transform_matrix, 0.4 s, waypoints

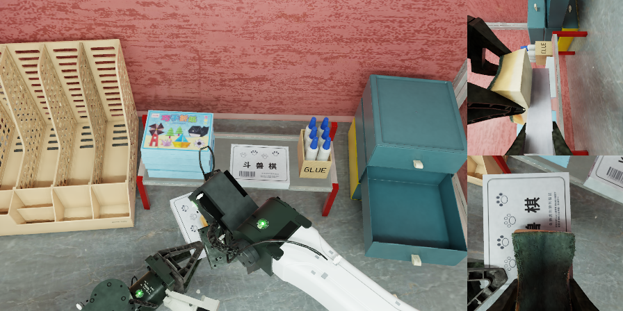R 314 -11 195, 40 19 -90, 41 -91 -1, 47. L 303 41 169, 73 -69 -2, -2 1 -100, 23. Camera -22 -14 925, 58 -1 -82, 2 -100 2
right matrix: 0.821 0.410 0.397 0.314 0.365 -0.912 0.187 -0.011 0.438 -0.008 -0.899 0.195; gripper: 0.047
left matrix: -0.687 -0.016 0.727 0.303 -0.727 0.014 -0.687 0.041 0.001 -1.000 -0.021 0.169; gripper: 0.023

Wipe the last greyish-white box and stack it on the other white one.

right matrix: 0.821 0.442 0.360 0.374 0.401 -0.897 0.188 0.021 0.406 -0.010 -0.914 0.175; gripper: 0.042
left matrix: -0.685 0.012 0.728 0.292 -0.728 -0.010 -0.685 0.042 -0.001 -1.000 0.016 0.177; gripper: 0.000
